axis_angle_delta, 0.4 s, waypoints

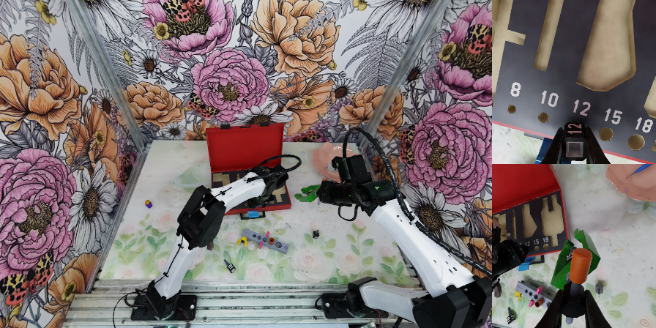R 292 -213 223, 53 20 -82, -4 -96 -27, 22. L 364 4 60, 31 13 -94, 36 -93 -1, 21. Camera -137 54 881, 65 -1 -76, -1 -100 1

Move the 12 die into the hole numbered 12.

right position: 0.0 0.0 0.0; rotation: -0.56 -0.67 -0.49 0.1; gripper: 1.1
left position: 0.0 0.1 -0.9; rotation: 0.71 0.67 -0.21 0.4; gripper: 0.0
